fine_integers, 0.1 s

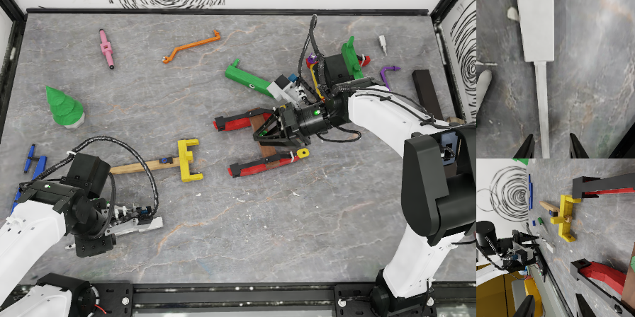R 321 -60 119, -16 89 -43, 11 -41 -90, 35. L 134 266 34, -5 -3 -100, -97 -25 6, 30. Camera -7 5 853, 36 -2 -93, -1 -100 2
32091,-5975,11864,-20020,-2172,890,3509,13399,26626,3353,24441,-18866,-377,2979

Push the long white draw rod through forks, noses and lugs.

32070,-5975,11885,-20018,-2161,903,3582,14175,26516,1606,24749,-18940,-25,3042
